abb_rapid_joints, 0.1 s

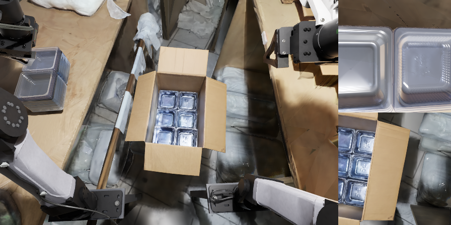R joints -13 77 99 -85 -6 -13, 275 -272 301, 46 2 -89, 2 -100 -1, 92. L joints 12 113 117 -83 -20 -82, 391 371 205, 11 39 -92, 99 7 14, 57. Camera 24 0 588, 41 -3 -91, -4 -100 2
T_ROB_R: MoveAbsJ [-13.3,76.9,98.8,-84.7,-6.3,-12.7], vmax, fine, tool0;
T_ROB_R: g_MoveTo 92.0;
T_ROB_L: MoveAbsJ [11.8,112.8,117.2,-82.6,-20.1,-82.2], vmax, fine, tool0;
T_ROB_L: g_MoveTo 56.9;

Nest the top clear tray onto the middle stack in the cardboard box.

T_ROB_L: MoveAbsJ [14.1,117.9,114.4,-78.1,-20.8,-79.1], vmax, fine, tool0;
T_ROB_L: g_MoveTo 56.2;
